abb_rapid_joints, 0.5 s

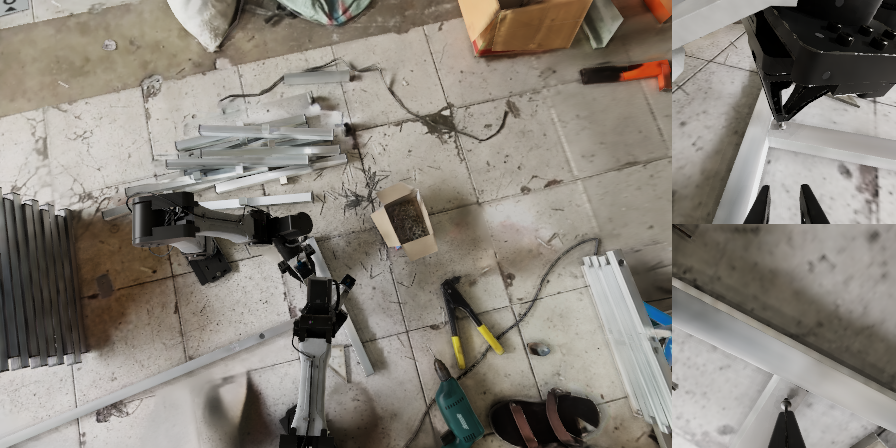R joints 55 99 65 -48 8 34, 212 -36 57, 20 6 -98, 34 -94 1, 1. L joints -26 88 26 14 53 39, 209 46 68, 2 -90 -44, -100 -2 1, 21. Camera 229 -34 1169, 11 16 -98, 84 -54 0
T_ROB_R: MoveAbsJ [55.1,98.8,65.5,-47.5,7.5,34.1], vmax, fine, tool0;
T_ROB_R: g_MoveTo 0.9;
T_ROB_L: MoveAbsJ [-26.4,87.5,26.5,14.4,53.2,39.5], vmax, fine, tool0;
T_ROB_L: g_MoveTo 21.4;

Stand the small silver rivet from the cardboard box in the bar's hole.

T_ROB_R: MoveAbsJ [55.1,99.1,64.6,-46.0,7.5,34.1], vmax, fine, tool0;
T_ROB_R: g_MoveTo 0.0;
T_ROB_L: g_MoveTo 22.1;
